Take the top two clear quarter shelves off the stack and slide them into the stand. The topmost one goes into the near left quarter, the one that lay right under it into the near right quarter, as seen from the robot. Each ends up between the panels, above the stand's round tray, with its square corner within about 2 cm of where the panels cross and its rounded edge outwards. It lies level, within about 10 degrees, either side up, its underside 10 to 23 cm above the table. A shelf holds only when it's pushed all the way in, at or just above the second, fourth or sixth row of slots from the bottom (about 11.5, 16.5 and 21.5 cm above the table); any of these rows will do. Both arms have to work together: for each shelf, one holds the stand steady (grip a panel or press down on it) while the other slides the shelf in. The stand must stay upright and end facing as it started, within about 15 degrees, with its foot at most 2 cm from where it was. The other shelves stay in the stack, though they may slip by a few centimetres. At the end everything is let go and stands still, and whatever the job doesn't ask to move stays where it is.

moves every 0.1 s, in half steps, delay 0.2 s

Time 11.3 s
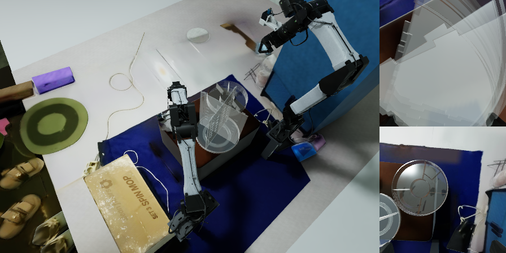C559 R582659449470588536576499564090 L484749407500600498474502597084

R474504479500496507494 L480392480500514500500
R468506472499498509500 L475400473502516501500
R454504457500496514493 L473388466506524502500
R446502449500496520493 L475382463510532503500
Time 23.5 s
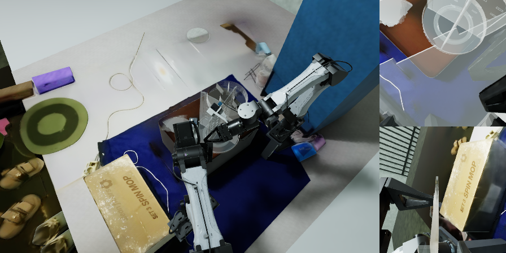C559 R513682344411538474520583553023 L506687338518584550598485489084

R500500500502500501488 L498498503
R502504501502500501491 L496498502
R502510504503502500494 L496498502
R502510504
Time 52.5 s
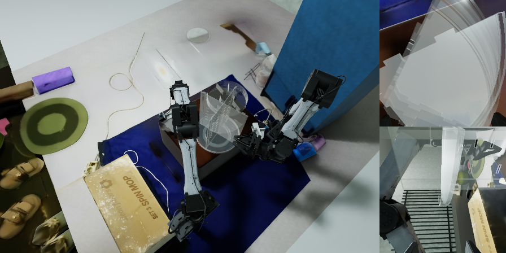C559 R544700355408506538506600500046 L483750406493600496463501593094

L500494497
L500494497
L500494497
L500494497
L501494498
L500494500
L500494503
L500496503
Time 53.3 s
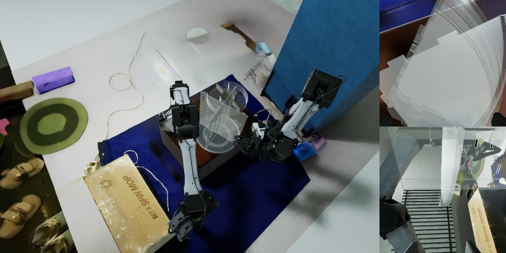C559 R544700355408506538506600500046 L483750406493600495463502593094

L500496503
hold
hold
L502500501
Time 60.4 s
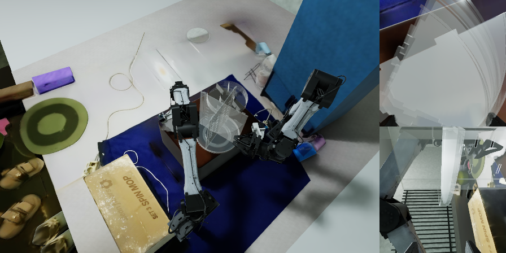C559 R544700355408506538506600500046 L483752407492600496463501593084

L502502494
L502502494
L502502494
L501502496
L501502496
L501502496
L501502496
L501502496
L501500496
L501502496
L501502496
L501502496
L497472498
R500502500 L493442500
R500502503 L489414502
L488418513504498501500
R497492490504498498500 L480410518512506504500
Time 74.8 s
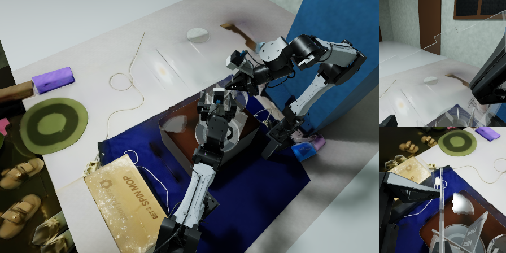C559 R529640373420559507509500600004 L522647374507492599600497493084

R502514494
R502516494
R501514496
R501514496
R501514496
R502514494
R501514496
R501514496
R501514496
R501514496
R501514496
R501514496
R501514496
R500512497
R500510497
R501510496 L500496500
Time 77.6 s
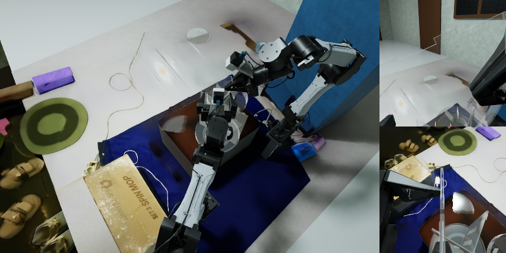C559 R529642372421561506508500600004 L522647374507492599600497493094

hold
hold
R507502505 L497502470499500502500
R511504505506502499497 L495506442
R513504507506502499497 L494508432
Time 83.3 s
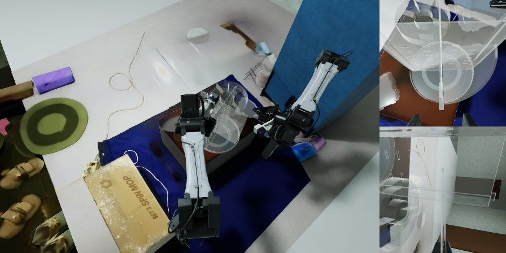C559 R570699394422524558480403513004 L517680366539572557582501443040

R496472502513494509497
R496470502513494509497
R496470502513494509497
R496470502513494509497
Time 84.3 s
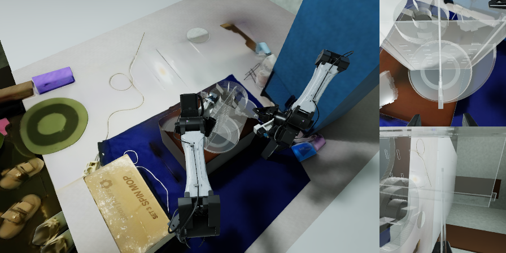C559 R570699394422523558481403512004 L517681367540573556582499443040

R499480502509496504497 L515536523
R499488502508498503497 L512532521
R500492500506498502497 L509528519
R498494499 L508528516
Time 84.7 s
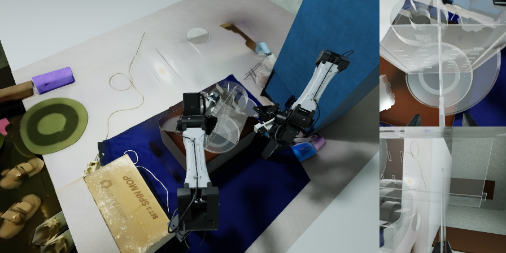C559 R570697394420519557483402509004 L520685370541572556582498442040

R498494499 L505524511
R498496499 L504524508500496503495
L503524510500496503495
L503524507500496503495
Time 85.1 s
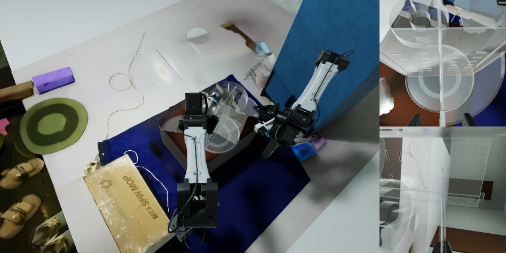C559 R570696394420518557484402508004 L521686372541572556582498442038

L502522504
L502518501500498503490
L502516501499498504490
L503518500498498503490
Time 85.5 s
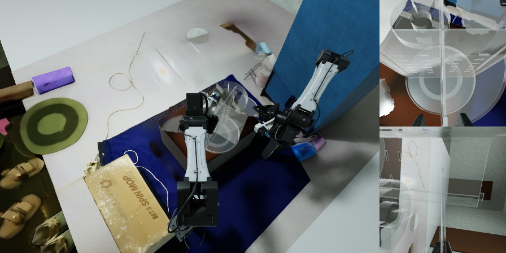C559 R570696394420518557484402508004 L521687373541571557582498443030

L503518500498498503490
L501516498498498503490
L500516500499498504491
L501516498499498504493
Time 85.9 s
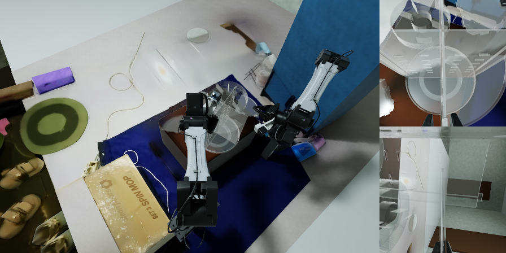C559 R570696394420517557484402507004 L521687373541571557582498443014

L501516498500498503495
L501516498499498502495
L500516500
L501516498
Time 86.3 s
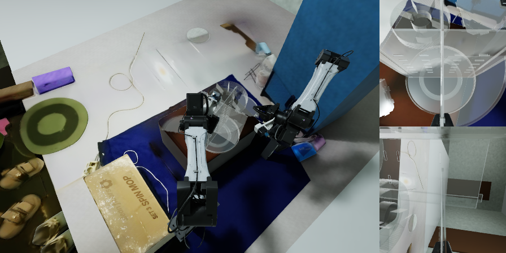C559 R570696394420517557484402507004 L521687373541571557582499443005

L501516498
L501516498499498502505
L501520498
L501522498
L501522498
L501522498
L501522498
L500522500
L500522500
L498522499496496502500
L498522499494496501500
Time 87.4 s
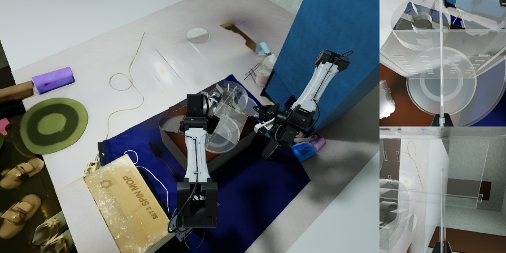C559 R570696394420517557484402507004 L521687373541570558582500443005

L498522499493496503500
L498522499493498503500
L498522499493498503500
L498522499493498503500
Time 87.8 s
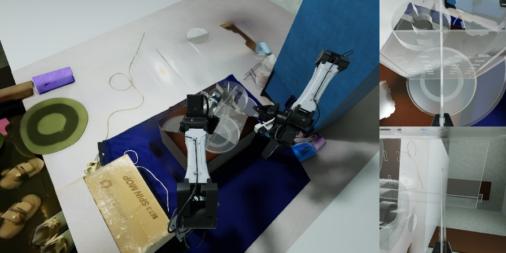C559 R570696394420517557484402507004 L522687373541570559582500443005

L498522499493498503500
L498522499493498503500
L498514499493498503500
L500508500493498503500
L500508500493498503500
L498508499493498503500
L498508499493498503500
L498508499493498503500
L498508499493498503500
L498508499493498503500
L498508499493498503500
L498508499493498503500
L498510499493498503500
L498510499493498503500
L498508499494498501500
L498508499494498501500
L498510499493498503500
R489502495500504500497 L498508499493498503500
R481504489500508503497 L498510499493498503500
R476504485500510503497 L498510499493498503500
R479498488499508504497 L498510499493498503500
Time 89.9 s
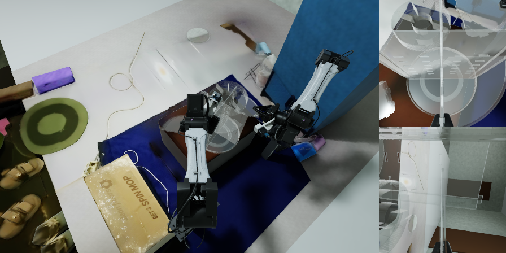C559 R569696394420517557484402508004 L522687373541570558582500443005

R478494489495506507497 L498510499493498503500
R479490492494506508497 L498510499493498503500
R477490491497506508497 L498508499494498501500
R477492488500506507497 L498508499493498503500
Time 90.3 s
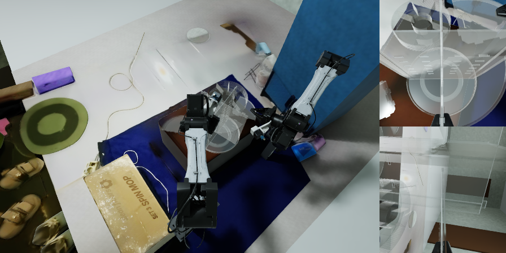C559 R566698393422517561484402507004 L522687373541570558582500443005

R475492487500506507497 L498510499493498503500
R478490489499506509497 L498510499493498503500
R483490493497504508497 L498510499496498502500
R488488496497504508497 L498510499493498503500
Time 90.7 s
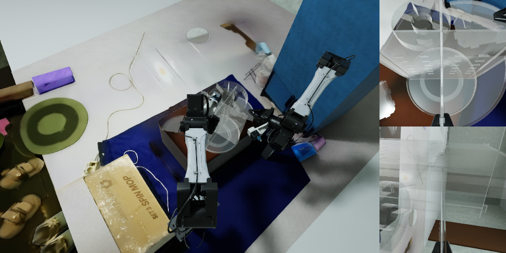C559 R564698392424516563484401506004 L522687373541570558582500443005

R491488499498502506497 L498510499493498503500
R494488498498502506497 L498510499493498503500
R494490498498502506497 L498510499493498503500
R496490499498502506497 L498510499493498503500
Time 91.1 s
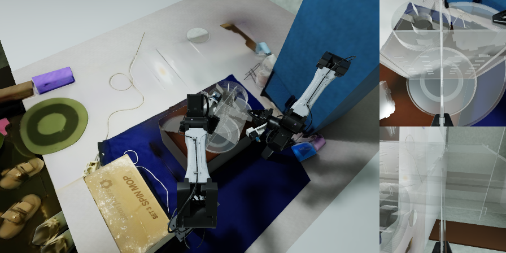C559 R563698391424516563485401507004 L522687373541570558582500443005

R496490499 L498510499493498503500
R496490499 L498510499494498501500
R496490499 L498510499494498501500
R496490499 L498510499493498503500
R496490499 L498510499493498503500
R496490499 L498508499494498501500
R496490499 L498510499496498502500
R496492499 L498510499493498503500
R496494499 L498510499493498503500
R497496500 L498510499493498503500
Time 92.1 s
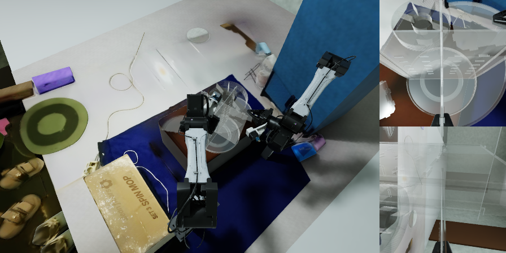C559 R563697391424514563487401507004 L522687373541570558582500443005

L498510499494498501500
L498510499494498501500
R488498499500506500497 L498508499494498501500
R481498499500508503497 L498510499493498503500
R481500499500506503497 L498510499493498503500
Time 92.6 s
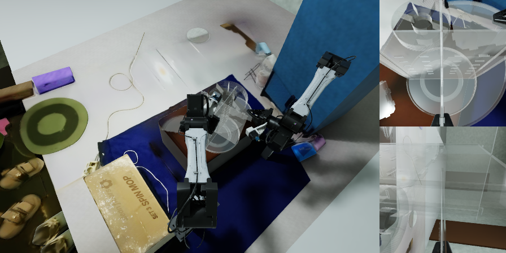C559 R562697391424514564488401507004 L522687373541570558582500443005

R482502497500504503497 L498510499493498503500
R482502497500504503497 L498510499493498503500
R487504498502506501497 L498508499496498502500
R487504498 L498510499494498501500
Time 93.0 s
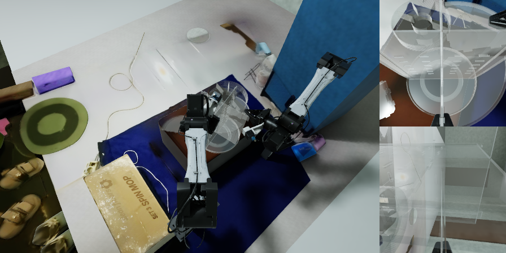C559 R559697391426513567490401508004 L522687373541570558582500443005

R487504498503504500497 L498510499493498503500
R487498501500504503497 L498510499493498503500
R488498499500504503497 L498510499494498501500
R491500499 L498510499496498502500
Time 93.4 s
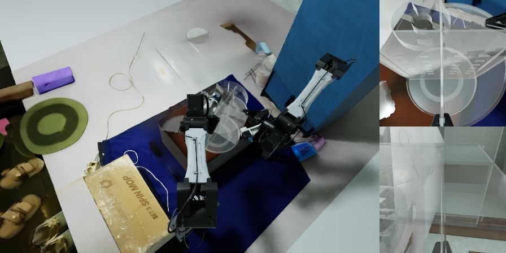C559 R558697391428512569490401507004 L522687373541570558582500443005

R495502497 L498510499493498503500
R495500497 L498510499493498503500
R495500497 L498510499495498504500
R495500497 L498510499495498504500
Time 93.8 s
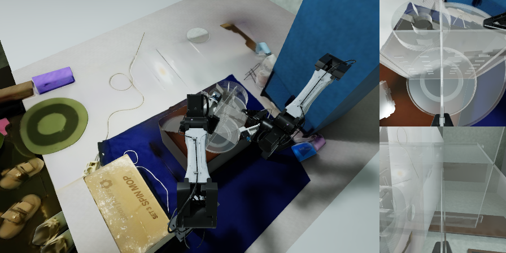C559 R557697391429511570490401506004 L522687373541570558582500443005

R495500497 L498510499495498504500
R495500497 L500510497496498502500
R497502498 L500510497494498501500
R498502496 L500510497496498502500
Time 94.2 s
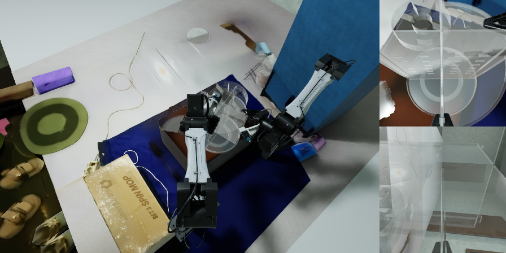C559 R557697391429511570490401505004 L522687373541570558582500443005

R498502496 L500510497495498504500
R496502495495500504497 L500510497495498504500
R496502495495500504497 L500510497495498504500
R496500495 L500510497
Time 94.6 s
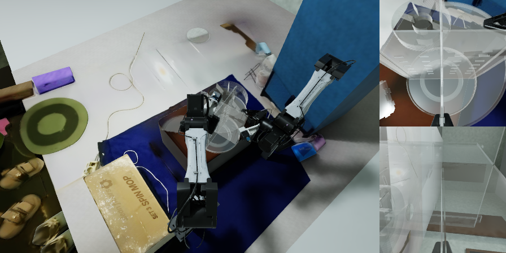C559 R557697391429511570490401505004 L522687373541570559582500443005

R496500495 L500510497
R496500495 L500510497
R496504495 L498510496
R496508495 L500510497
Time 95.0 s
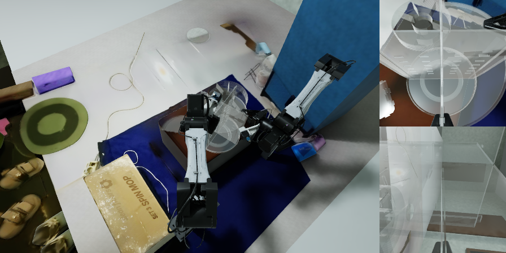C559 R557697391429510570490401505004 L522687373540570559583500444005

R496510495 L500508497
R496512495 L500508497
R496512495 L500508497
R498512496 L500508497
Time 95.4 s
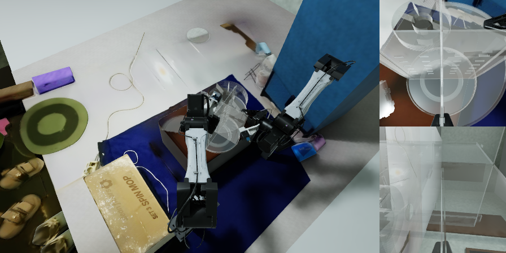C559 R557697391429510570491401504004 L522687373540570559583499444005

R498512496493498500540 L500508497
R498512496493498500540 L500508497
R500512497494498498531 L498508496
R502514501497500498506 L495508497
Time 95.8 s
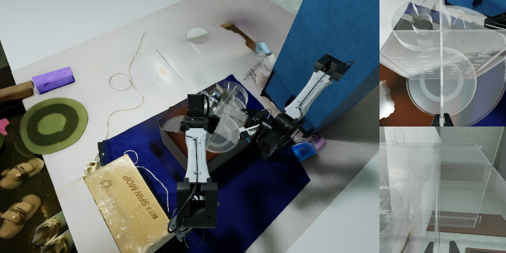C559 R556697391429509570492400505041 L522687373541570558582500443005

R502514501 L495508497
R502514501 L496508495
R502514501 L495508497
R502514501 L495508497
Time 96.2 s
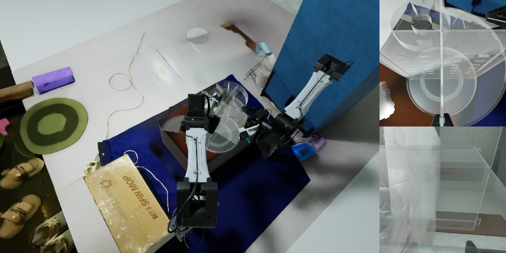C559 R556697391429509570492400505046 L522687373541570558582500443005

R510518485496490492500 L496508495
R517522470495480487500 L496508495
R525526461497472480500 L495508497
R531530460497468476500 L495508497
R536532467497470476500 L496508495
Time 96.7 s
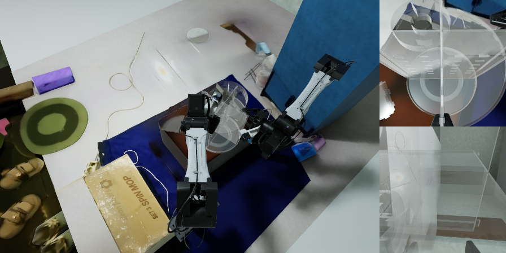C559 R557697387424510564490401504046 L522687373541570558582500443005

R537536472501470474500 L496508495
R531536488505480476500 L495508497
R531534495505484476500 L495508497
R529532494505484479500 L495508497
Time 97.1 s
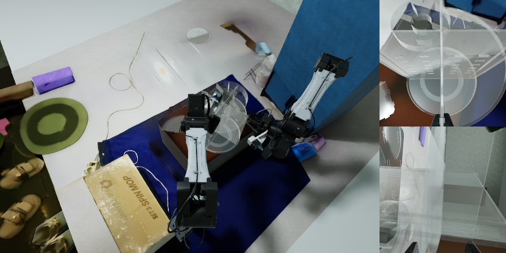C559 R561699380415515551484401503046 L522687373541570558582500443005

R530532492505482479500 L495508497
R524528500504488481500 L495508497
R524528505504490481500 L496508495
R522528503506490482500 L496508495
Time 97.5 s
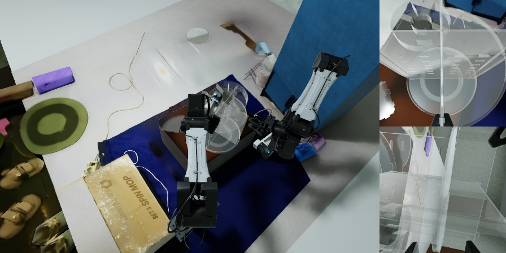C559 R564700377412518544480402500046 L522687373541570558582500443005

R524530500506488482500 L496508495
R525530503506488482500 L496508495
R524528505506490482500 L496508495
R517524510506494485500 L496508495
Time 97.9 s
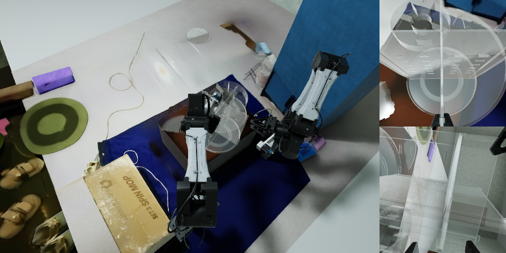C559 R565701375410521539477403497046 L522687373541570558582500443005

R513524512505498486500 L495508497
R512522514504498488500 L497506498
R512522514504498488500 L497506498
R512522514504498488500 L497506498
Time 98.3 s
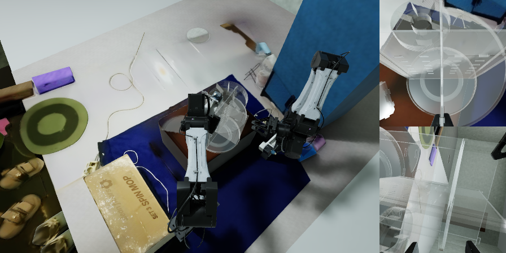C559 R566701375410522537475403497046 L522687373541570558582500443005

R512522511507498487500 L497506498
R512524511507498487500 L497506498
R510524510507500487500 L497506498
R509524511507500487500 L497506498
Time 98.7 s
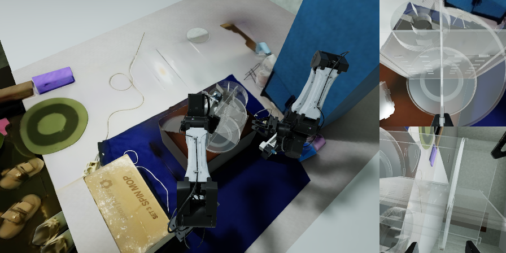C559 R567701375409522536475403497046 L522687373541570558582500443005

R509522511507500487500 L497506498
R509520511505500489500 L497506498
R509520511505500489500 L497506498
R509520511505500489500 L497506498
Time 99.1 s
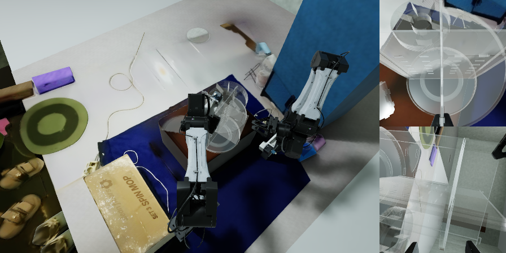C559 R567701375410522537475403497046 L522687373541570558582500443005

R509520511505500489500 L497506498
R509520511505500489500 L497506498
R509520511505500489500 L497506498
R507514507503500492500 L497506498
R505508503 L497506498
R503504500 L497506498
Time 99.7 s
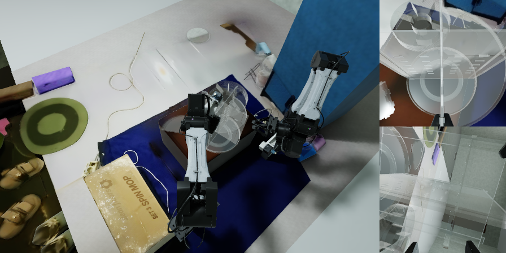C559 R567703376411525537471404495046 L522687373541570558582500443005

R503504500 L497506498
L497506498
L497506498
L497506498
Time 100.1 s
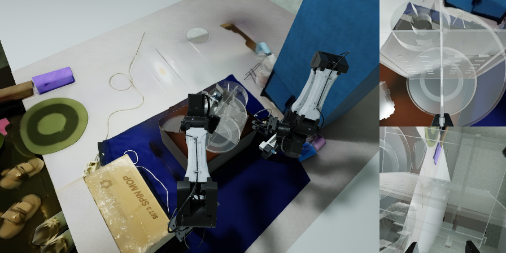C559 R568704376411525538471404495046 L522687373541570558582500443005

L497506498
L497506498497498500536
L497506498497498500536
L502496501501502498522
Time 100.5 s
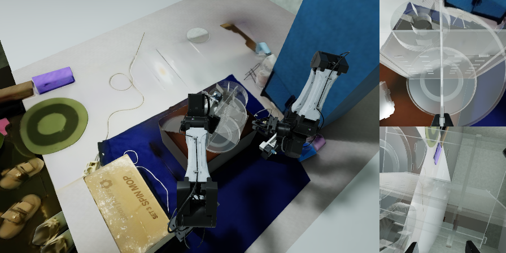C559 R568704376411525537471405495046 L521689373538573557583499444018

L507474505512504497500
L510468507516506494500
L511466508516506494500
L513466509516508494500
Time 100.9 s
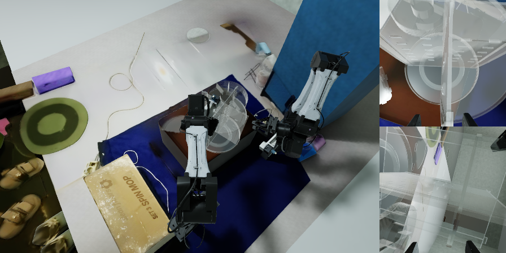C559 R568704376411526537470405495046 L520693372536577553584498447040

L508454503517508493500
L502442497517508493500
L500430490519508494500
L497414488522510493500
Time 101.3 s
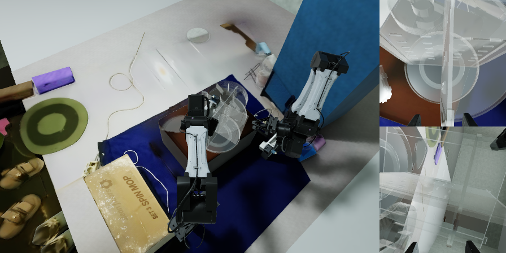C559 R568704376411526537470405495046 L520693371535578551585497447040

L497402488525510493500
L498398486525512493500
L500408486525512493500
L503414485523514492500
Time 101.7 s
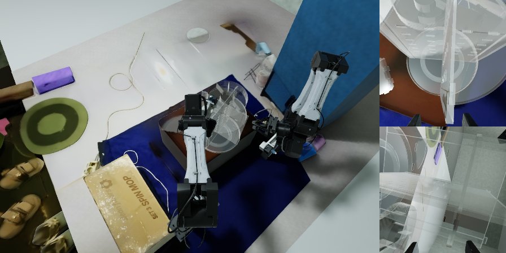C559 R568704376411526537470405495046 L516688367534579552586497449040

L507422487523514492500
L509424491523514492500
L511430495525514493500
L513434499525514493500
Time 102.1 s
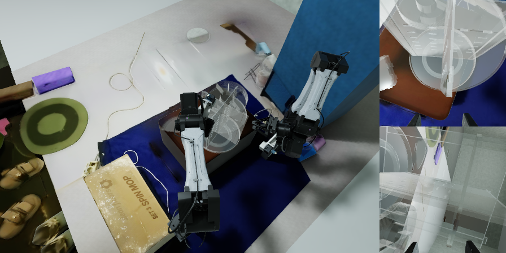C559 R568704376411526537470405495046 L514684364534579551586496449040

L515436503526512494500
L515438506526512494500
L516438509526512494500
L515438510526512494500
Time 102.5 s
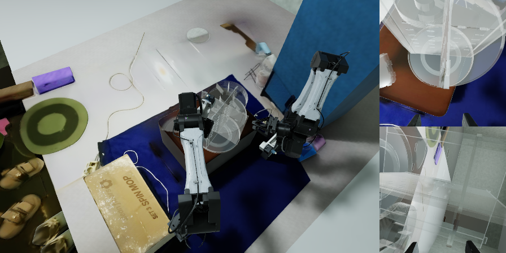C559 R568704376411526537470405495046 L514683363535579550585495448040

L513438512526512494500
L515440513526512494500
L515442513526512494500
L513442512526512494500
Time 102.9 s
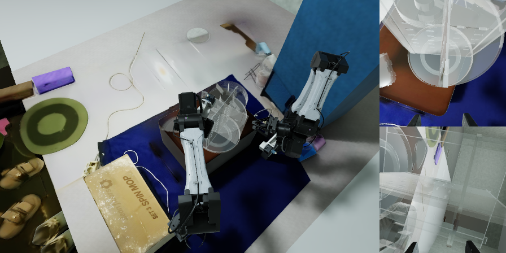C559 R568704376411526537470405495046 L514683363535579550585495448040

L513444512526512494500
L513444512526512494500
L515444513526510494500
L515444513526510494500
L515442513527510493500
